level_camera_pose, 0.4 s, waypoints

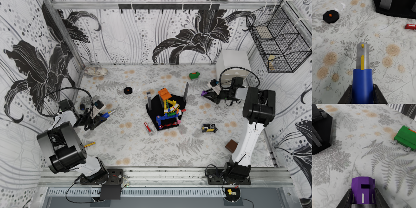R 311 880 602, -76 50 42, 48 0 88, 33. L -292 819 410, 54 71 45, 63 1 -78, 26. Camera 903, -1 86 52, 100 1 0
R578720401424550542548500588033 L427705352554571545563501422026

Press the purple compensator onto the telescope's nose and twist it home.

R574708400424550542547496588000 L430694355557571542558501419000
